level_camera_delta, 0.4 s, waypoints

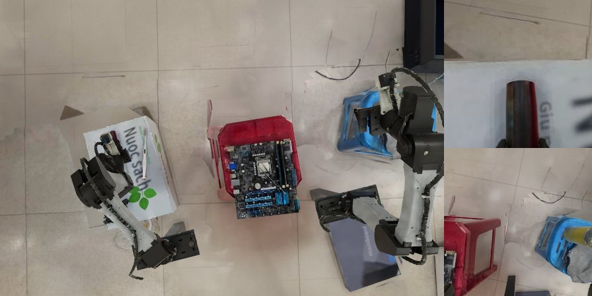R 395 1029 144, -10 88 46, 97 -1 23, 93. L -410 1554 77, -20 68 70, 96 -1 28, 22. Camera 1794, 0 100 4, 100 0 0

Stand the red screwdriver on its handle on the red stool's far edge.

L497455504501500501494
